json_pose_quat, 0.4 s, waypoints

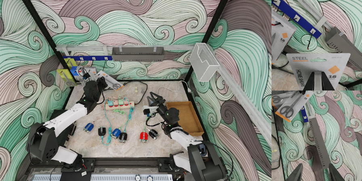R 342 -155 288, 78 58 22, -5 -29 95, 46. L 471 171 318, 99 -4 -10, 3 -76 64, 12. Camera -108 -69 883, 64 1 -77, 0 -100 -1
{"right": {"position": [0.342, -0.155, 0.288], "rotation": [0.276, 0.337, 0.527, 0.730], "gripper": 0.046}, "left": {"position": [0.471, 0.171, 0.318], "rotation": [0.244, 0.702, 0.241, 0.624], "gripper": 0.012}}

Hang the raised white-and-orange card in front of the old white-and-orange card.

{"right": {"position": [0.342, -0.157, 0.278], "rotation": [0.265, 0.354, 0.533, 0.721]}, "left": {"position": [0.476, 0.224, 0.337], "rotation": [0.116, 0.743, 0.093, 0.653], "gripper": 0.006}}
